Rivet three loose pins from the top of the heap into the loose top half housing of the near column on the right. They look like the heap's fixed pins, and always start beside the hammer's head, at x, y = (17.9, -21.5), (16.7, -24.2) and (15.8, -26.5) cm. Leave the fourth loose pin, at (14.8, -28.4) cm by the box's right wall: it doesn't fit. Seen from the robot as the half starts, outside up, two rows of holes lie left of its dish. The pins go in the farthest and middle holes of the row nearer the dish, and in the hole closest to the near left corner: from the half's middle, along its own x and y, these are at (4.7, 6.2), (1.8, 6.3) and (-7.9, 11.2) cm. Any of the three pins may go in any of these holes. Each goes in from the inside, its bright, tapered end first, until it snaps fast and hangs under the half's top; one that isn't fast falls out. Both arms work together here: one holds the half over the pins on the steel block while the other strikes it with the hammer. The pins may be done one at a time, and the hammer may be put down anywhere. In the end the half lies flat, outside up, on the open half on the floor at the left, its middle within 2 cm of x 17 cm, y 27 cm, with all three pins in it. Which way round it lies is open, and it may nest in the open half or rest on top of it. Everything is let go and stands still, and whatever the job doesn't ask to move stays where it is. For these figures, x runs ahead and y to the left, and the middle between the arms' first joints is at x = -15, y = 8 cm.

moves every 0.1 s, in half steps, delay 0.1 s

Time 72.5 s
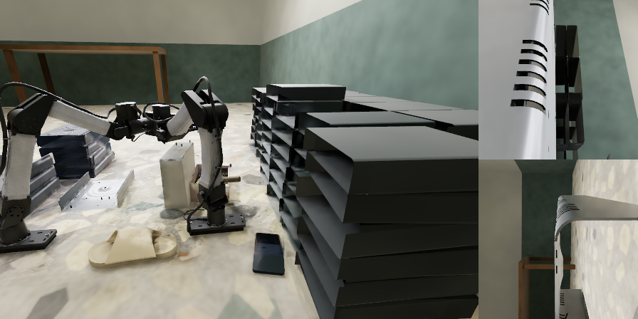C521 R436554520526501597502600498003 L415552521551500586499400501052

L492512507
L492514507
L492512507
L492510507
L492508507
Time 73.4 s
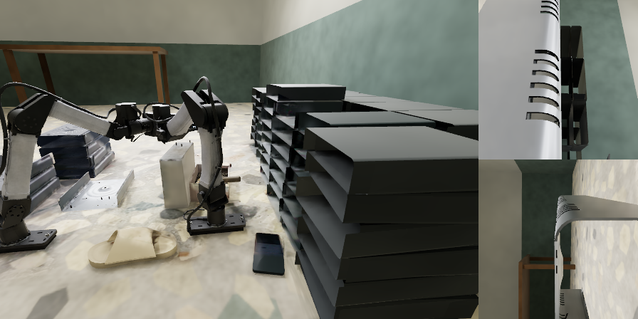C521 R436554520526501597502600498003 L414553521551502586500400502052

hold
L498500500500500500460
L500500500500500500460
L500500500500500500470
L498500500500500500488
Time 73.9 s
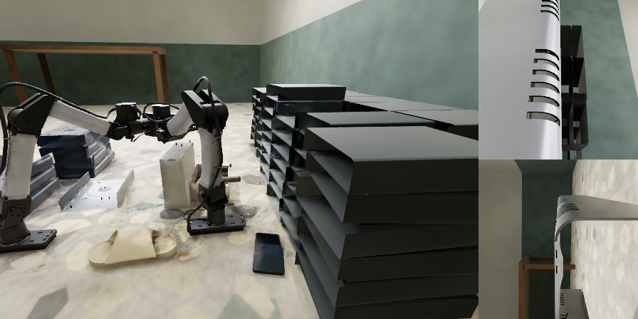C521 R436553520526501597501600498003 L414553521551502586500400502003

hold
hold
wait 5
R498500498498500498534
R498500496498500498534
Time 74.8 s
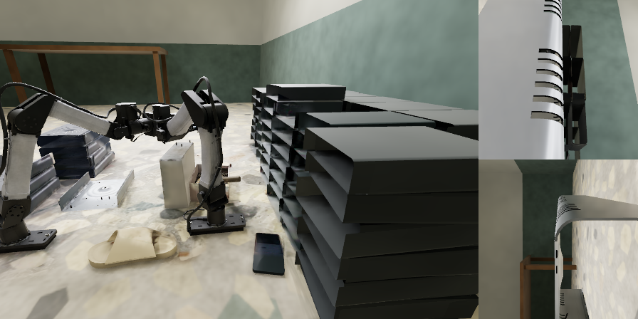C521 R436553520526501597500600499016 L414554521551503586500400503003

R493506482498500498520
R486516471496500496500 L498492500
R480518449496498494500 L498492500
R477518434496496494500 L494494500
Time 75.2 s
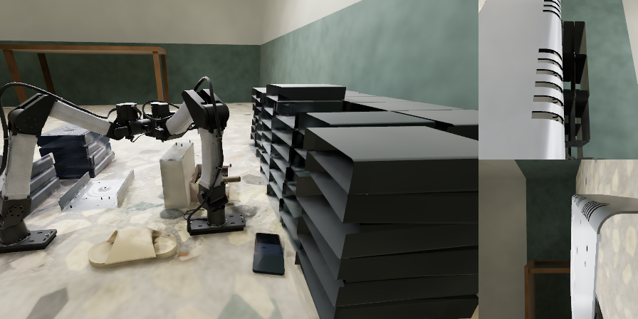C521 R435550517528500596499600501037 L415554521553503585500400503003

R493516432493492486500 L494498502
R511510439491488481500 L494502502
R549524462483482463500 L496490500
R563544481476474446500 L498466498507500491497
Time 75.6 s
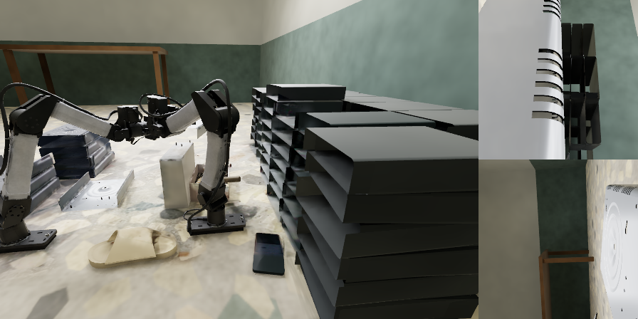C521 R440539505521496598500600504037 L414560522551508586505400506003

R571554483473460436500 L500454496509500489497
R569558479473450432500 L502456494507502491497
R549578462473442428500 L502462494506502494497
R525600454470436424500 L502466494506502494497
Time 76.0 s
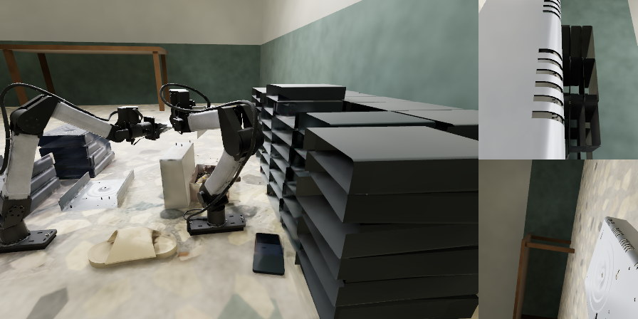C521 R459536496505498600526597500037 L414559522551506586504400505003

R501632460459436409500 L502466496506502494497
R488652471452440397500 L502468496504502494497
R483666491443442380500 L502468496504502494497
R490674503436444366500 L502468496504502494497
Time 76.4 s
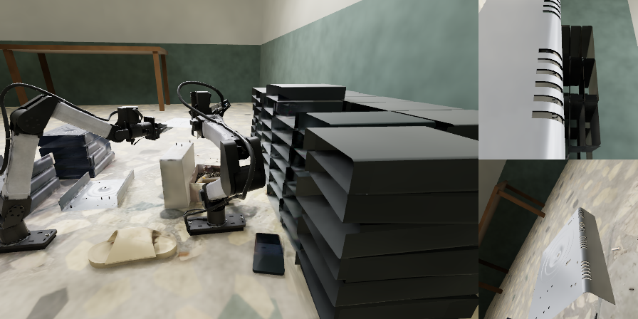C521 R465550489489521597570571492037 L414558522551506586503400505003

R502664506434436363500 L502470496504500496497
R516650503432430363500 L502476498
R525642490430418373500 L502486500
R530634476427408383500 L502496500
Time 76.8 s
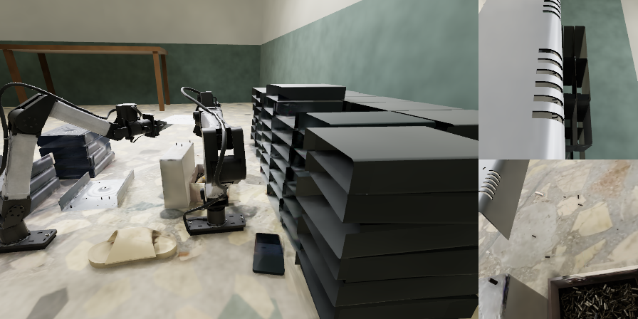C521 R469566489491557581599516500037 L414554522551503586501400502003

R531620462429396403500 L504504500
R530608450426388419500 L502508500
R526592440427382441500 L502506500
R519580434429378459500 L502506500
